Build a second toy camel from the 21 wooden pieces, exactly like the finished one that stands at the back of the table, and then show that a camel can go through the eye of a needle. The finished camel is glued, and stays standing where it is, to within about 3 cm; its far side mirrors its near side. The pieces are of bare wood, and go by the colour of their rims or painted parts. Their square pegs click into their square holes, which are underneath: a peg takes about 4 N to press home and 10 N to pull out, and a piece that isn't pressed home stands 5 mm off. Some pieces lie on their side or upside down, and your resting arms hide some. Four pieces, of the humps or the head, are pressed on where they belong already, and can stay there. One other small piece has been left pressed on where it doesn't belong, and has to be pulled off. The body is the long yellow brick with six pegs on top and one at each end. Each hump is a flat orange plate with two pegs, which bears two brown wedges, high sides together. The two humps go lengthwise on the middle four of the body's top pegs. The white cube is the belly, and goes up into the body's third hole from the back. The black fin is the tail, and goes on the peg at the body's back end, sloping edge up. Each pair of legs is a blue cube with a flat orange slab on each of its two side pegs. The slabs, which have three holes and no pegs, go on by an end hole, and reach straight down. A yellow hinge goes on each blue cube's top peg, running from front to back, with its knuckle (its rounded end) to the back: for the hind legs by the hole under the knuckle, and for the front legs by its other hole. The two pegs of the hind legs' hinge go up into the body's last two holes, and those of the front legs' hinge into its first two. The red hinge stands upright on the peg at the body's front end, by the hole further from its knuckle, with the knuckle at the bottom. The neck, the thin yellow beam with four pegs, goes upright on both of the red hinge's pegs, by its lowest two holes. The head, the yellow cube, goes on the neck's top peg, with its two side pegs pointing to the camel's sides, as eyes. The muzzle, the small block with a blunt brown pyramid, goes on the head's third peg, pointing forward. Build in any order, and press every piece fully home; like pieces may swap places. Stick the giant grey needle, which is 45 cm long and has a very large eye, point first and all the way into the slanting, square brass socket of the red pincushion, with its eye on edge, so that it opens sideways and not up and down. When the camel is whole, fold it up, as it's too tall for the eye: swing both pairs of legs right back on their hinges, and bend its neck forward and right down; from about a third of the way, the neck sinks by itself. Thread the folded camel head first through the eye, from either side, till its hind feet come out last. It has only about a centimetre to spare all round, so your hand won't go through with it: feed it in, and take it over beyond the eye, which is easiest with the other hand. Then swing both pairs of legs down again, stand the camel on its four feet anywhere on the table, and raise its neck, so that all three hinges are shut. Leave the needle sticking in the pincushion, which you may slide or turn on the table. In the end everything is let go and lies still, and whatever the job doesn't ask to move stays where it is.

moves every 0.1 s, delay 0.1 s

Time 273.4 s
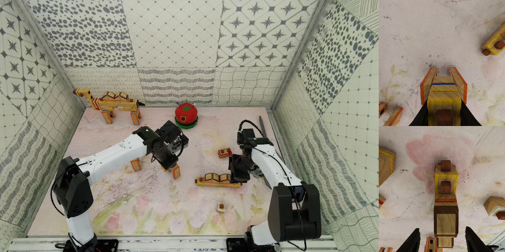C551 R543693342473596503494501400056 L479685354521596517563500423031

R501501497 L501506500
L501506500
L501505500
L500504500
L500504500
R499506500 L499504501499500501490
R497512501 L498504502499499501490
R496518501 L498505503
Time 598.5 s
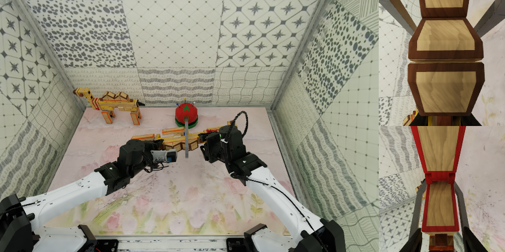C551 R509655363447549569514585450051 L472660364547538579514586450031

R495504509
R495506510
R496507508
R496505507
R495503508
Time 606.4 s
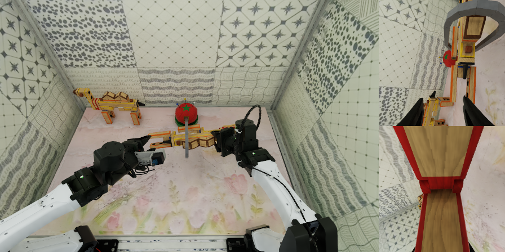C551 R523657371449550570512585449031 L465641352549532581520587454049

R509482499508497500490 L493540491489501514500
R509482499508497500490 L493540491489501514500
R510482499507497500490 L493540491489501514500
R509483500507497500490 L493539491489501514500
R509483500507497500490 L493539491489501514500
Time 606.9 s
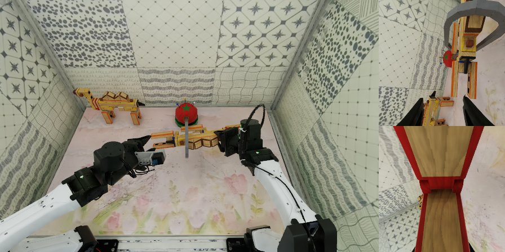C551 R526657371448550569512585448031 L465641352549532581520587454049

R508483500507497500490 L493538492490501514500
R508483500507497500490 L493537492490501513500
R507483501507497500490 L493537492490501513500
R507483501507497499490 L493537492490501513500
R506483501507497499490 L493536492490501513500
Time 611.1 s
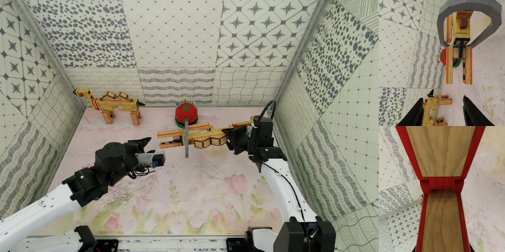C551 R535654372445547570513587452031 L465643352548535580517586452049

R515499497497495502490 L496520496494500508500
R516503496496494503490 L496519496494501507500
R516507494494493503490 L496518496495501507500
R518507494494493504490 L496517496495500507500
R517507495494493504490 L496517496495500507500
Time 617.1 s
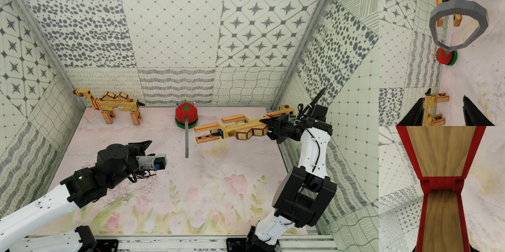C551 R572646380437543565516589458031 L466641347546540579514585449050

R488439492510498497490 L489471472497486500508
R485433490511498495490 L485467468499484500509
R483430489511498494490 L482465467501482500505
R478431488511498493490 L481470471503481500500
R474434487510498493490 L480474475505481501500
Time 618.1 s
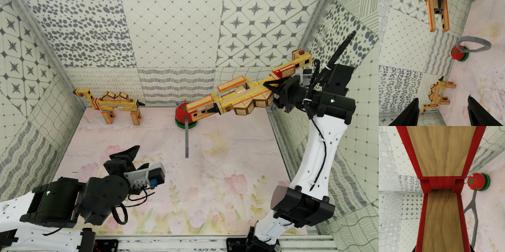C551 R559599378439529573537593494031 L465616324533529590530587461061

R479485485498505497490 L492496505504493500500
R472479483500505497490 L496497506504495500500
R477482484500504497490 L497498505503496500500
R475482482501505498490 L499499505502497500500
R474484483500506499490 L499502506502497501500
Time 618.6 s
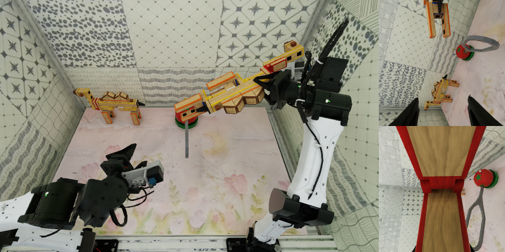C551 R549591373437529572539592498031 L464614324530526592533588465061

R469486483499506500490 L499503507502497502500
R465492485497506501490 L499503506502498502500
R466497489496507502490 L499504505501498502500
R470502493495508503490 L499504503
R473508496494509504490 L499504503
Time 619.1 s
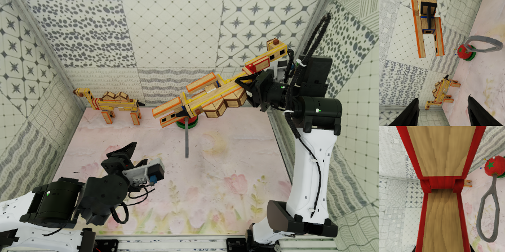C551 R530588364433530568537593497031 L464613325529525592533588466061

R475511498494511504490 L499504503
R475511499495511504490 L499504503
R476511498496511503490 L499504503
R477511499497511503490 L499504502
R482509501498512503490 L499504502
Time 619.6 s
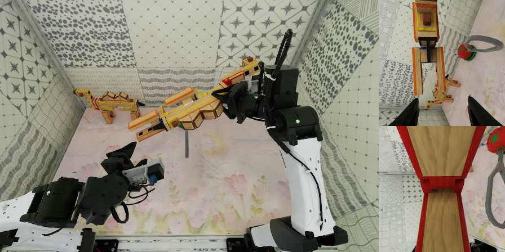C551 R514596358430537561534593484031 L464613326529525593534588466061

R484511503498512503490 L500504502
R488510505499512502490 L500504502
R491507506500512502490 L500504502
R494504506502512502490 L500504502
R496501507503511502490 L500504502
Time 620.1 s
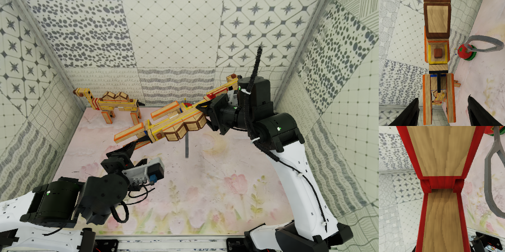C551 R505606355431544557534590473031 L464613326528525593534588466061

R498498507504511502490 L500504501
R500494507505510502490 L500502501
R502492508506510502490
R503491508507509502490
R503492507507509502490
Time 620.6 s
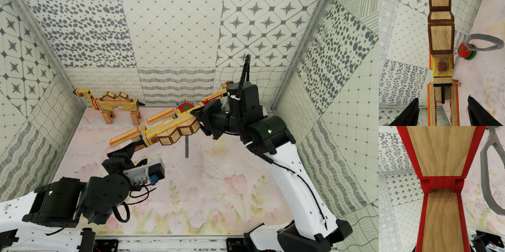C551 R501610354432547557534588469031 L464614326528525593533588466061

R502492507506509502490
R501492506506508502490
R502491507507508503490
R504491508507508502490
R505489509507509502490
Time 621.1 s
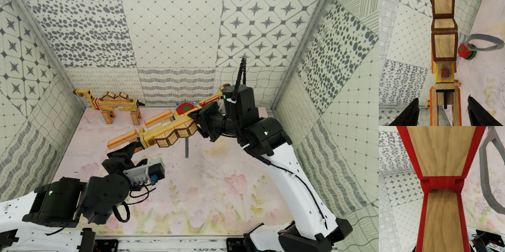C551 R500612353432548556534588467031 L464614326528525593533588466061

R506486509508509502490
R506486509508508502490
R506486509508508502490
R506486509508508502490
R507486509508508502490
R506485509508508502490
R506485509508508502490
R506485509508508502490
R506485509508508502490
R506486509508508502490
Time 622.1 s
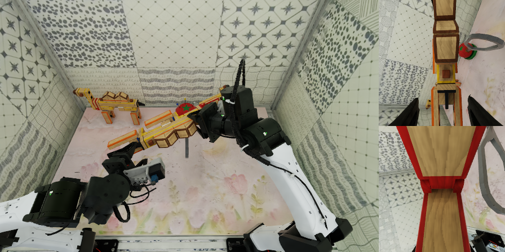C551 R499612354433548557534588467031 L464614326527525593533588467061

R506486508508507502490
R506488507506506502490
R505492506505505501490
R504495506504505501490
R504495506504505501490
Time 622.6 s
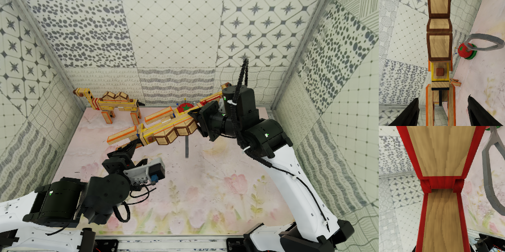C551 R500610354433545559532589469031 L464614326527525593533588467061

R504495506504505501490
R504495506504505501490
R504494506504504500490
R505494506504504500490
R504494506504504500490
R504494506504504500490
R504494506504504500490
R504494506504504500490
R504495505504504500490 L502501506
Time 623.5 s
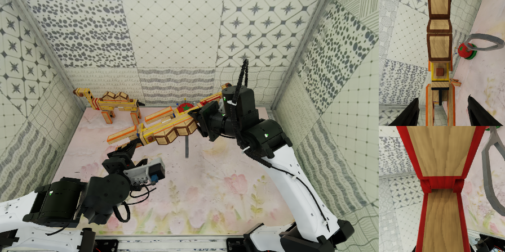C551 R500610354434545560532589469031 L464614326527525593533588467061

R504495505504504500490 L504502513
R503496503503502501490 L507502517
R502497501 L510501516500502500500
R501498500 L513500513500504499500
L513501512500504499500
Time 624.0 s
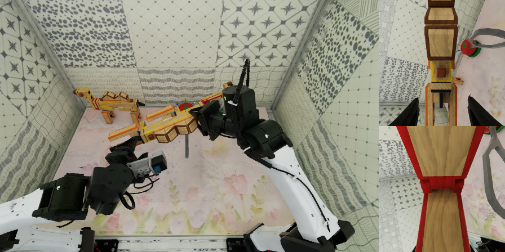C551 R501609355435544562531590470031 L464616333523525594533589469061

R501500500 L513501512500504499500
R500500500500500500490 L512500512501504499500
R500500500 L512500511501504499500
R500500500 L512499510500505498500
R500500499 L512498509500505498500
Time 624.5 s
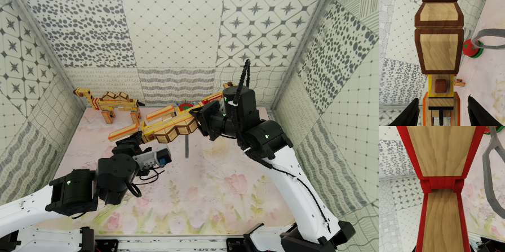C551 R501609355435543562531590470031 L465617339522524594532590469061

L511499508500504498500
L510499504500504498500
R500501498 L509499504500504499500
R500501498499500500490 L508499505500504499500
R500501498 L508499506500503499500
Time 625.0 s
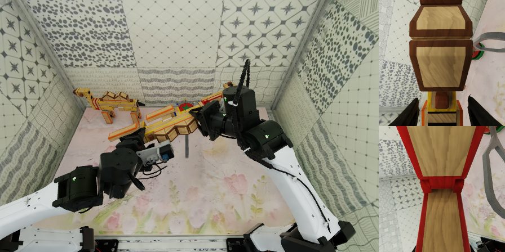C551 R501609355435543562531590470031 L467617342523524594532590469061

R500502498 L509500505500503499500
R500502498 L508500503500503498500
R501502498 L507499501500503498500
R501502499 L506498499500503498500
R501502499 L505498499500503498500
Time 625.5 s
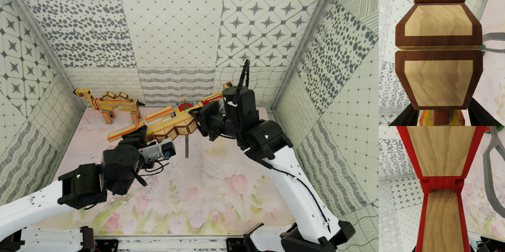C551 R500609355434543562531590470031 L468618344523524594532590469061

R501502499 L505498499500503498500
R501502499 L505498498500503499500
R501502499 L505498498500503499500
R501502499 L505498499500503499500
R501502499 L505498499499503498500
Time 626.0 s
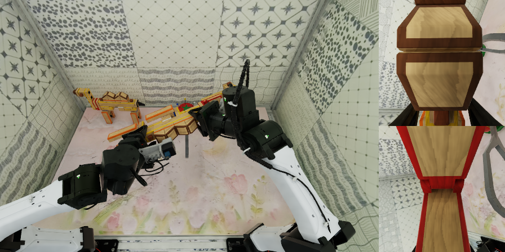C551 R500609354434543562531590470031 L468617344523524594531590470061

R501502499 L505498498499503498500
L505498498499503498500
L504498498500503498500
L504498498500503498500
L504498498499503498500
L504498498499503498500
L504498498500503498500
L504497499500502498500
L503497499500502498500
L503497498500502498500
L503497498500502498500
L503497499500502498500
L503497499500502498500
L503497499500502498500
L503497498500502498500
L503497498500502498500
R500501500 L504496499500504498491
R501502500499500499490 L506494500501505497491
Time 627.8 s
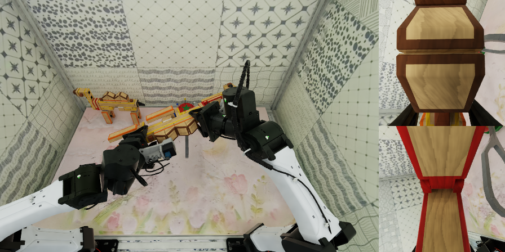C551 R501610354435544562531590469031 L468618344524524594531590469058

L505494500501505497488
L505494499501504497493
L503495498501504498460
R500498501 L502496498501503498460
R502509500497499497520 L499485499503501493470
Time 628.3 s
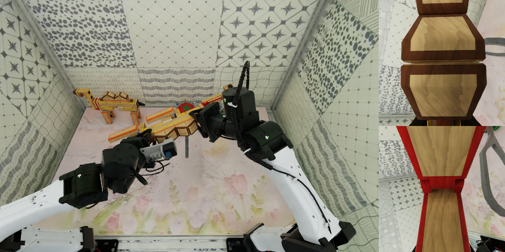C551 R501611354435545562531589468031 L470618344527523593531590469031

R503519499494499494520 L497475498504501488470
R504528498491500492518 L496466498506500484470
R505541496487500488500 L494453499508499478490
R505539496487500489500 L495454499508499478490
R506536496488500490500 L495456499507499479490
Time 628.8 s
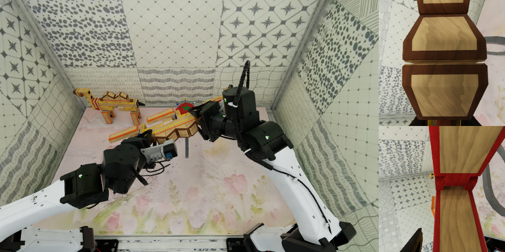C551 R501610354435544561531590468050 L470619344527524593529590468031

R510532492488500490500 L496458499507499479490
R514529489488500490500 L497459499507500480490
R521523482489500490500 L498460499507500481490
R525518476489500491500 L499462499507500481490
R530512472489500491500 L499463499506500481490
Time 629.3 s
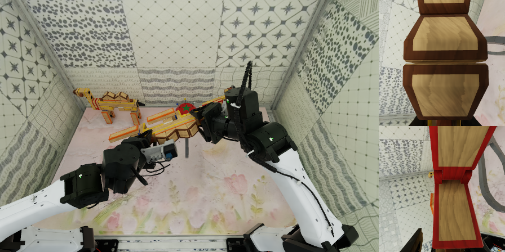C551 R504608350435545561531589467050 L470619344527524593528590468031

R530508469489500491500 L499464500506500482490
R523511475488499491500 L499464499505499480490
R516520480487499490500 L499464498503498479490
R511529486485499489500 L499464497500498475490
R509531489484499488500 L499462495498497472490
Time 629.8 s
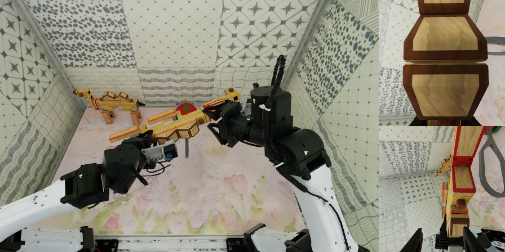C551 R511598341434541563529591470050 L470620344527526593528590466031

R508530492485499489500 L499457493496496467490
R507530494486500489500 L500452492495495462490
R506534496485500489500 L501451490493493459490
R506533497485500489500 L503454488492493458490
R505534503487500491500 L503458488490491458490
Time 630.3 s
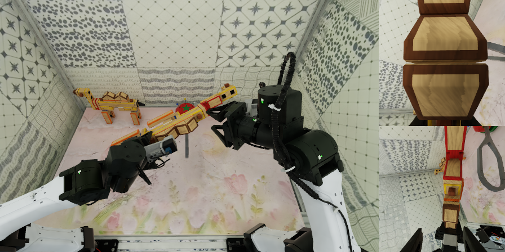C551 R513594338434542562529591470050 L471619342527533590546578458031

R504537508488499493500 L501462488490490459490
R504540515491499496492 L500463489489489460490
R503538519494498499492 L499464489489488460490
R502533524498497503488 L499465490490487462490
R501528528502495506492 L499466490491487463490
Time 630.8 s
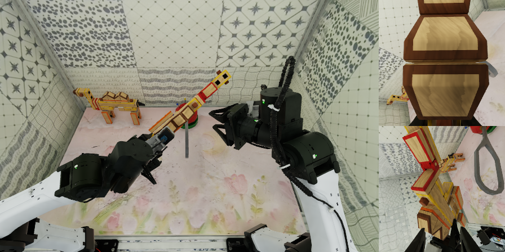C551 R515599342433539563525592470039 L473617338527542587569555453031

R500526534505494508487 L498468491493488467490
R500524537508493509491 L497469492494488469490
R499521539510492509487 L497470494496489472490
R500519540512492509491 L497469495497489474490
R501516539513492508487 L497470496499491477490
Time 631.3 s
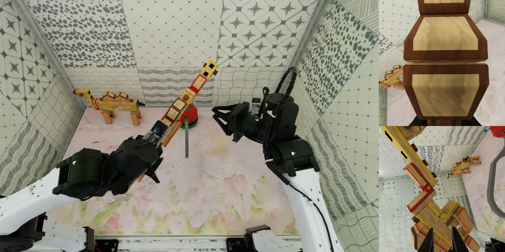C551 R517603355426518565513598487018 L474616335525548584583534456031

R502516540513492508491 L498470497500492479490
R503517541513492506487 L497472498502494482490
R504521544512492505492 L498473499503495485490
R505523544511492503500 L499473500504496486490
R506523543512492501500 L499473500504496487490
